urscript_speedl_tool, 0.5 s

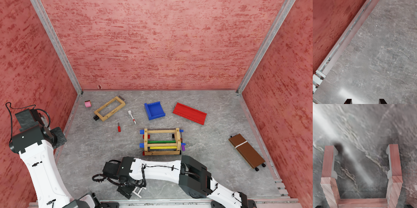R -106 870 206, -1 100 1, 52 0 85, 79. L -411 631 315, -29 87 40, 82 0 58, 25. Camera 885, 1 77 64, 100 -1 0

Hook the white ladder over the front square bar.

speedl(in_tool([-0.001, 0.001, 0.003, 0.00, 0.00, 0.00]), a=5) # right
rq_move(154) # right
speedl(in_tool([0.000, 0.000, 0.000, 0.00, 0.00, 0.00]), a=5) # left
rq_move(190) # left
